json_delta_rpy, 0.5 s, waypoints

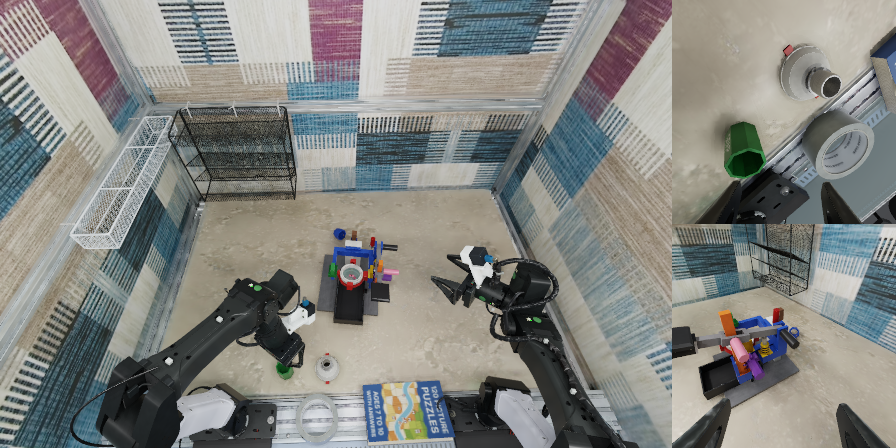R 280 -214 223, 66 73 -21, 74 -67 -1, 73. L 118 165 107, -24 -26 -94, -59 -72 35, 54. Camera -112 48 915, 62 0 -79, -3 -100 -2

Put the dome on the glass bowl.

{"right": {"position": {"x": -0.1, "y": 0.1, "z": -0.1}, "rotation": {"roll": 0.0, "pitch": 0.1, "yaw": 0.0}}, "left": {"position": {"x": 6.5, "y": -24.5, "z": 7.0}, "rotation": {"roll": -8.4, "pitch": -18.2, "yaw": -19.5}, "grip": 0.58}}
